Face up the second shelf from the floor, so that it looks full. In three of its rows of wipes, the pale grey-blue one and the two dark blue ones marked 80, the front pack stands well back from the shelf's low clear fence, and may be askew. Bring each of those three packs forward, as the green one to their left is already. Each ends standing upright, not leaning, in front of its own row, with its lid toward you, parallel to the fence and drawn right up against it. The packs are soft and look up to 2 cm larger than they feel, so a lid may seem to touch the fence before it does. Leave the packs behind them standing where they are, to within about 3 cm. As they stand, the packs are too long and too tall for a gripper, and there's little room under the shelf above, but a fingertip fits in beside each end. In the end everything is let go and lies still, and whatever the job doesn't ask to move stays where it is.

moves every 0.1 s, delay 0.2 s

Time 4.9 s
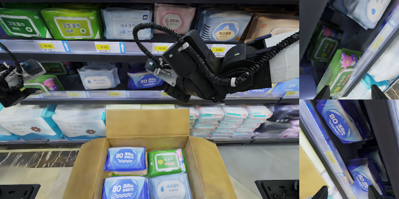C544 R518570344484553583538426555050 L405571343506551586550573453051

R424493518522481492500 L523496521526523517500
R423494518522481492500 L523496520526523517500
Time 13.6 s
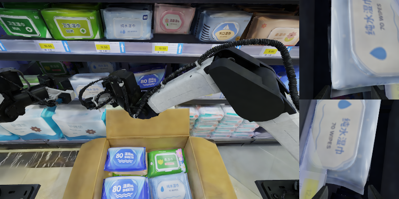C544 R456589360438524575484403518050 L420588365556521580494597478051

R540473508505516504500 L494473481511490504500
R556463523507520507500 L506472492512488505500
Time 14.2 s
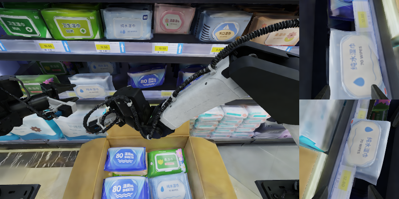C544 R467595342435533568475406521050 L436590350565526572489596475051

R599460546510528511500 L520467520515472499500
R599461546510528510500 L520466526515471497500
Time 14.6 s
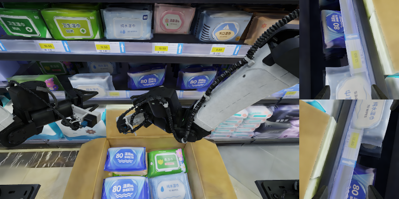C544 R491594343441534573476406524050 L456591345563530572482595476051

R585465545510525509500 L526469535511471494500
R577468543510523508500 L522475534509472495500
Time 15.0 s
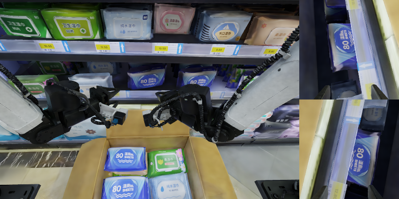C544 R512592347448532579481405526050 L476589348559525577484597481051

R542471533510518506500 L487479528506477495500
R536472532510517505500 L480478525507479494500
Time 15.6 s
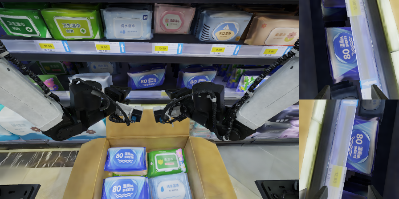C544 R517591348448531580483405526050 L482590350553527580483596479051

R530477528509517503500 L480474520508484493500
R523484520507514501500 L483475517508486493500
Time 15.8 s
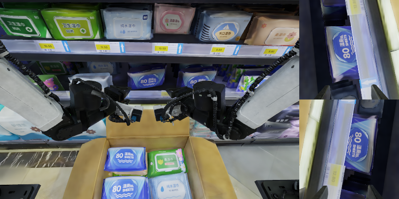C544 R519589351450528582486404525050 L481590351551527582484596479051

R517493512505511499500 L486476515507488494500
R513497508503508498500 L488480512506490495500
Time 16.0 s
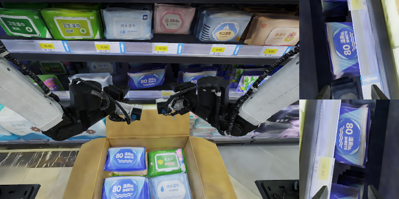C544 R522586354454524585490403522050 L480589352549525584486597480051

R510500505501506498500 L491486509504493497500
R507502503500504499500 L494490505503496498500
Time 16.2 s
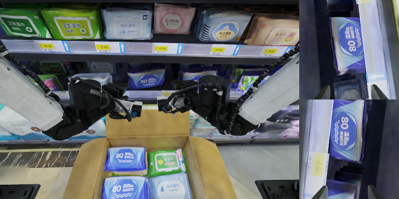C544 R523585355457522587490403520050 L479586354545521587489598482051

R504502501 L497493502
R502502500 L499495500
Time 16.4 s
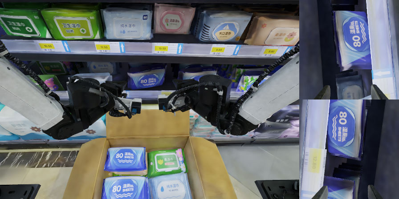C544 R524584356459522588490402520050 L478585355543520588491598483051

R501502500 L500497499
R500502500
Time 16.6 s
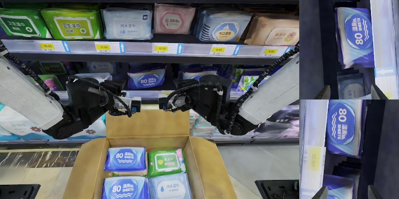C544 R525584356460522589490402520050 L477584355542518589492598484051

R499502499
R499502499 L501502499
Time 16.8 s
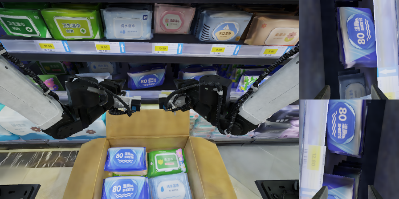C544 R525584356460522589490402520050 L477583355542517589493598484051

R499502499 L501502499
R499502499 L501502499
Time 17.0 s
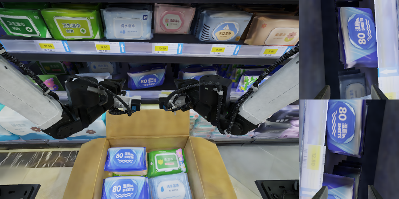C544 R526585356461522589490402520050 L477583355542517589493598484051

R499502499 L501502499
R499502499 L501502499
R499502499 L501502499
L501502499
L500502499
R498500514503502501500 L498501510502496500500
R497499530506504502500 L496500521505492499500
R495498550509508503500 L495500536507488498500
R491495562513509504500 L493504545508484498500
R489493565514510504500 L492509547507483500500
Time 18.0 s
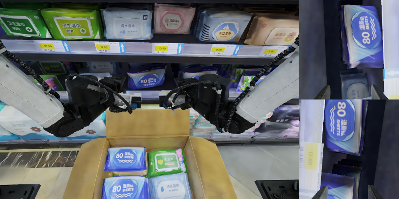C544 R526586363465520591492402518050 L477581360539513591496599488051

R490493563514510504500 L492509545507484500500
R491495556510508502500 L493509540504488501500
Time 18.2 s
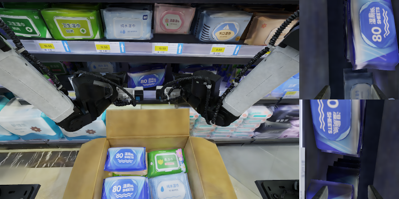C544 R524585374469514594496401513050 L477581368532508595499600492051

R493497550506505500500 L493511536502492502500
R495501538503503499500 L494513527500495503500
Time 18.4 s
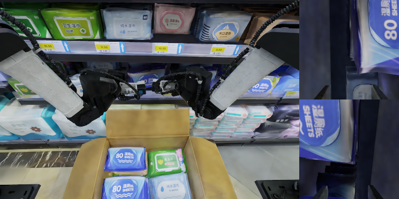C544 R522584383472507596499400507050 L476580375526504597500600496051

R495508529500501497500 L497518520498497504500
R490517514498493495500 L505524511496505505500
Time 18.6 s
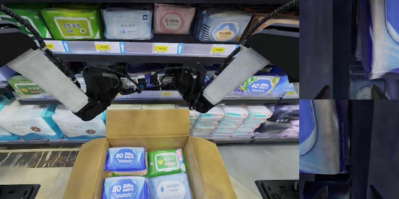C544 R523580390475502597502400503050 L475577380522501598503600499051

R484521505497485494500 L511526506496511506500
R478520499498481494500 L516528503495514506500
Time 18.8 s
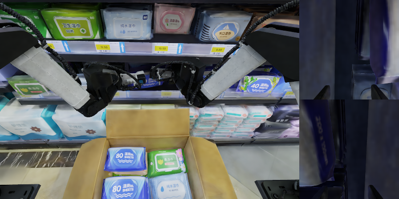C544 R523579393476501597503400502050 L474576382521499598503600500051

R475519496498481495500 L521528502495515506500
R478518495498485495500 L519527501495512506500
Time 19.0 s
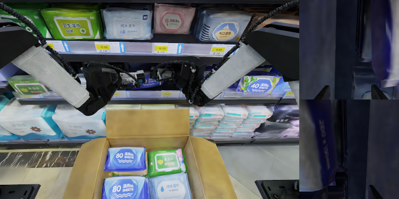C544 R521579394470502595502400503050 L474576383525499597503600500051

R482518496498489496500 L515527500495508506500
R486518497498492496500 L512527499495506506500
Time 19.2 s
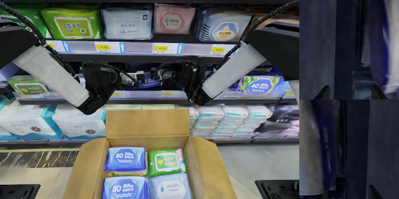C544 R520579394463502593501400503050 L476576384531499595503600500051

R487518497498494496500 L511527498495505505500
R487518497498495496500 L511527498495505505500
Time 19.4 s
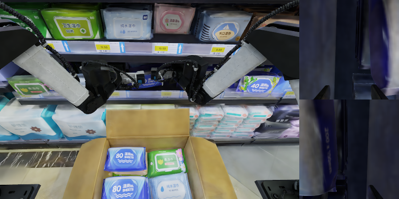C544 R519579394461502592501400503050 L476576384531499595502600500051

R487518497498495496500 L511527498495505505500
R487517497498495496500 L511526497495505505500
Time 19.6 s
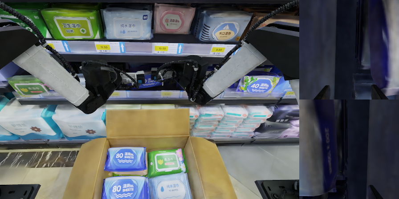C544 R519580394461502592501400503050 L476577384531500595502600500051

R488511497499495498500 L509518497496505504500
R489502497500496499500 L509507497498504502500
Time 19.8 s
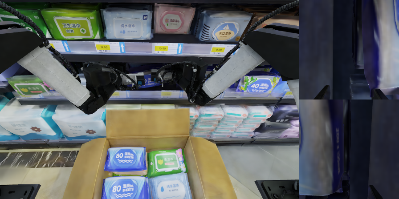C544 R519583394461505592498400504050 L476581385532503595499600497051

R490498497500496500500 L508501497500503500500
R491498497500496501500 L507500497500503500500
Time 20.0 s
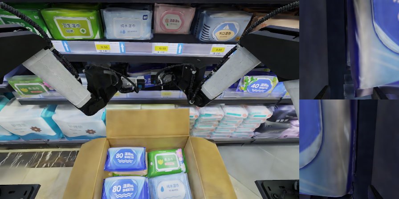C544 R519584394460505592497400504050 L477583385532505594498600496051

R492498496500497501500 L506500497
R493498496500497501500 L506500497
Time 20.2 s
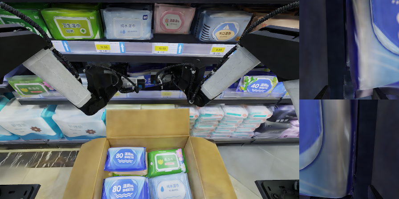C544 R519584394460505591497400505050 L477583385533505594498600496051

R493498496 L506500497
R493498497 L506500497
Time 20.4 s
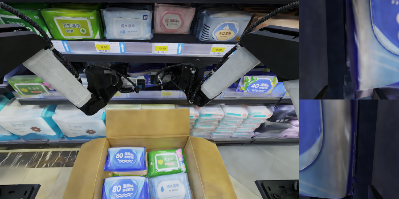C544 R518584394459506591497400505050 L477583385533505594497600496051

R494499497 L505500497
R494498497 L505500497
R494498497 L505500497
R494498497 L505500498
R494498497 L505500498
R495498497 L504500498
R495498497 L504500498
R495498497 L504500498
R495498497 L504500498
R495498497 L504500498
R495498497 L504500498
R494498497 L504500498
R493496492 L504496494
R493494488 L504491490500502499500
R492494480499499500500 L503491484500503499500
R492494472 L502490478499505499500
R491494464498500500500 L501490473498506499500
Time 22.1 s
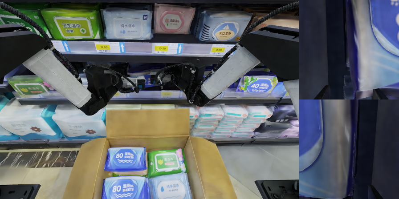C544 R518584394460506591497400505050 L477583385533505594497600496051

R491493460497500500500 L502488472499507499500
R493490461498501501500 L503486473499507498500
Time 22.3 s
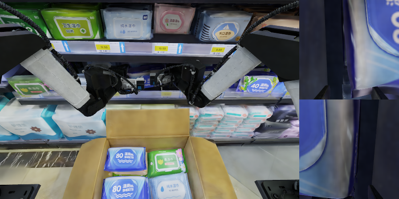C544 R518585392460507591496400506050 L476584383534507594496600494051

R494488463498502501500 L504485473499507498500
R495486464499502502500 L505484472500508497500
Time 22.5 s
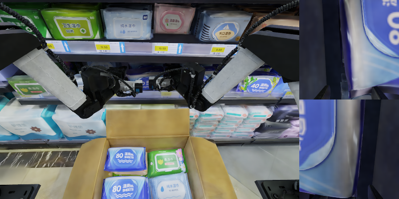C544 R517586385461510591493401508050 L475585379536510593494600492051

R495485465499502503500 L505483472500508497500
R496484465499502504500 L505482472500508497500
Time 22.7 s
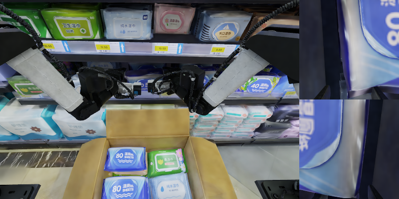C544 R516587381462512592492401509050 L475586376538511592493599491051

R496483466499502505500 L505481472500508496500
R497482471500502505500 L506480475501507496500
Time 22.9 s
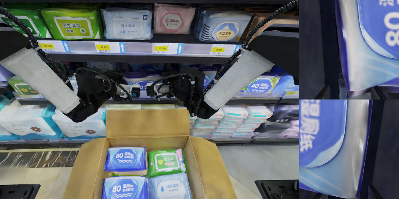C544 R515587377463513592490401510050 L474586374539513591492599490051

R498481477501502506500 L507480479501507495500
R499480484501501507500 L507479483502506495500
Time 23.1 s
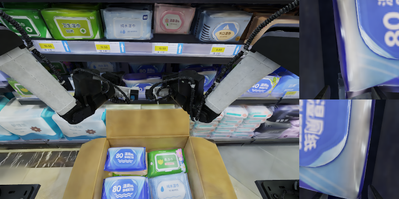C544 R515588372464515592489401512050 L474586371542515590491599488051

R499480487501500507500 L507479485502505495500
R504482490501500507500 L502481488502505494500
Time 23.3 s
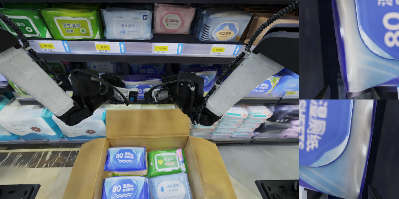C544 R515588370465515593489401512050 L474586370542516589490599487051

R509484492502500507500 L497483490503504494500
R516485496502500507500 L490485493503504494500
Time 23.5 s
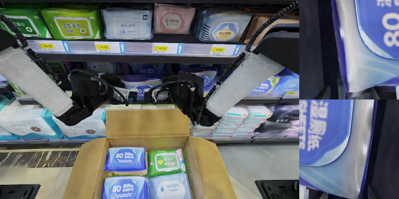C544 R515588370465516592489401512050 L474586369543516589490599487051

R522486500502500507500 L482486497503503494500
R525481497503502507500 L480484493503502495500
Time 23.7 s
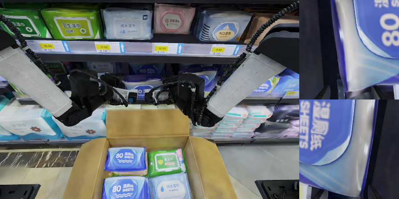C544 R515589368463517592488402513050 L474587368545516588490599487051

R529479493503504507500 L477482488504499495500
R528476483503507506500 L478475480505495495500
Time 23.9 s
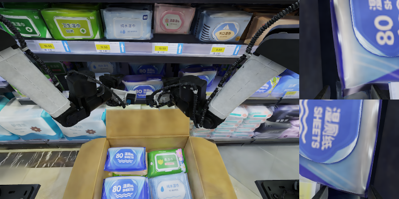C544 R515590367459517590489401513050 L474588367551518584489598486051

R527474476504509506500 L477466476507491494500
R541475483504511505500 L491467484507487494500
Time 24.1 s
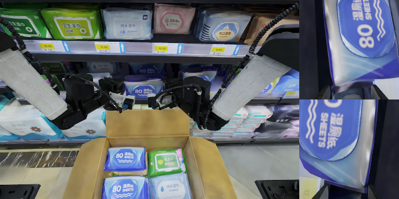C544 R515590363455518588489402514050 L474590362556520581488598484051

R559477496504514505500 L501470496506483495500
R582478506503516505500 L514476507504479496500
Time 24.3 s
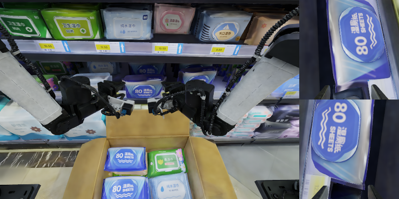C544 R513590357451518585488402514050 L477589356559520578487598485051

R594478510503516506500 L522480514502476497500
R599478509504514506500 L524489518499474499500
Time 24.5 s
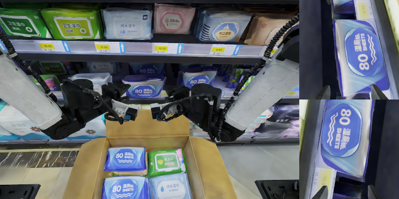C544 R520590353451521585486402516050 L486585350563517576489599487051

R595478507504511506500 L521504520496473503500
R592479507505509505500 L518512523494473506500
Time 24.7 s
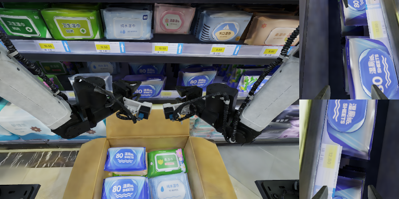C544 R530590353452522585487403518050 L495581349564513576492599489051

R589478506506507503500 L518513526494473507500
R584480507506506501500 L521511529495473506500
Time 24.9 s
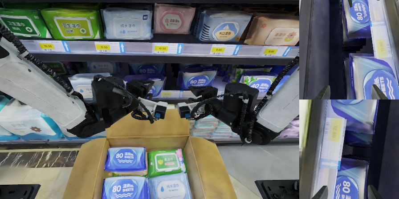C544 R546591353454524585489403522050 L509581348562516577491599486051

R580483506506504500500 L524511531495473506500
R570486506505503499500 L521512532496474507500
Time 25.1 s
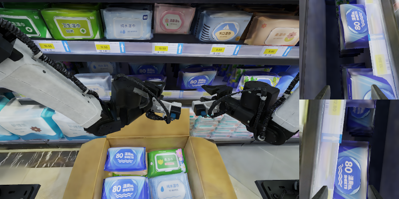C544 R559590355454524586491403522050 L519582348560519577491598483051

R562491503504503497500 L517512533496475508500
R547494500503503496500 L504512533497476507500
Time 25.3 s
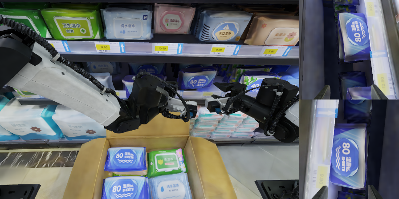C544 R569588357454522586493402521050 L530582349559521578490598481051

R538497500501504496500 L494510532498477507500
R529499500501506496500 L478510530500478506500
